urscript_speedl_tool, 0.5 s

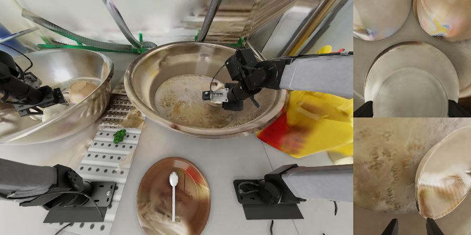R 219 352 346, 6 87 49, 7 -49 87, 34. L -518 348 312, -24 92 32, 82 2 57, 86. Camera 462, 0 80 60, 100 -1 0

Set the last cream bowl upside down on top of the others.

speedl(in_tool([-0.003, -0.002, 0.038, 0.00, 0.00, 0.01]), a=5) # right
rq_move(184) # right
speedl(in_tool([-0.016, -0.003, 0.039, 0.00, 0.02, 0.00]), a=5) # left
rq_move(131) # left
